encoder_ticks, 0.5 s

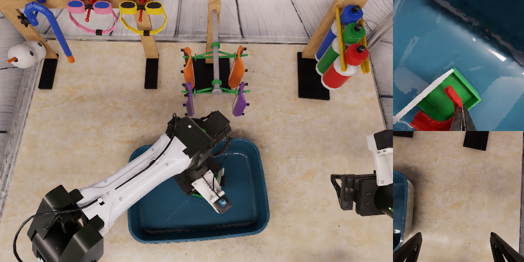R joints -11 61 64 -63 -9 -14, 252 -329 218, 52 6 -85, 10 -100 -1, 87. L joints -44 125 103 -72 17 98, 252 -12 63, -27 -16 -95, -61 79 4, 4. Camera 154 -4 754, 34 1 -94, 2 -100 0
1924,2739,2775,1326,1951,1885,87,1542,3473,3215,1231,2244,3162,4

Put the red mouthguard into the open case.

1924,2739,2775,1326,1951,1885,88,1541,3493,3200,1249,2244,3161,0
